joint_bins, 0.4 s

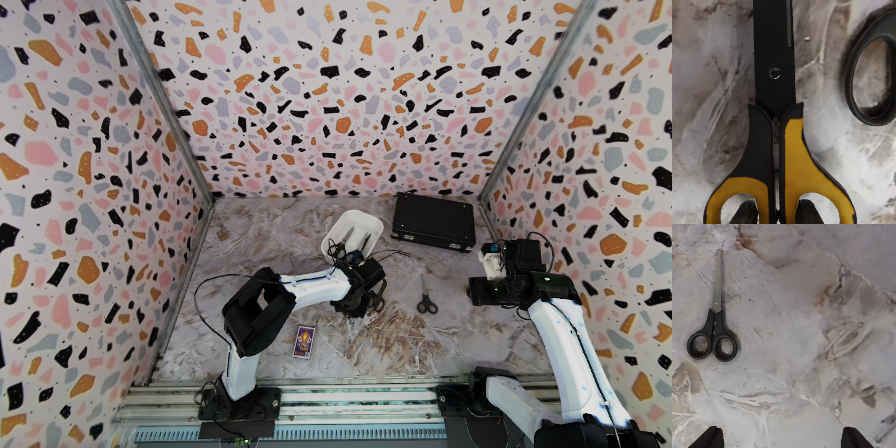R joints -7 57 57 -66 -3 -7, 217 -326 186, 42 -1 -91, -1 -100 0, 60. L joints -53 111 74 -45 -5 -28, 244 11 36, 17 -6 -98, -41 -91 -1, 20. Camera -134 66 880, 65 -1 -76, -1 -100 0

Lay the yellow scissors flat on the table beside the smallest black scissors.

128 128 128 128 128 128 168 128 129 128 128 128 128 0
